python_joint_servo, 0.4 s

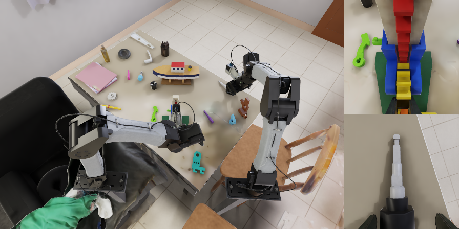R joints 0 126 95 -40 -11 -32, 494 -278 32, 31 19 -93, 55 -83 1, 67. L joints -72 100 63 -37 -46 -67, 221 13 100, 74 3 -67, 3 -100 -1, 14. Camera -189 0 857, 53 3 -85, 5 -100 -1
right.servo_j([-0.003, 2.207, 1.655, -0.693, -0.200, -0.556])
right.gripper.move(0.067)
left.servo_j([-1.262, 1.742, 1.099, -0.644, -0.802, -1.171])
left.gripper.move(0.014)

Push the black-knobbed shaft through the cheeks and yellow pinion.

right.servo_j([0.014, 2.224, 1.641, -0.683, -0.199, -0.540])
right.gripper.move(0.068)
left.gripper.move(0.000)
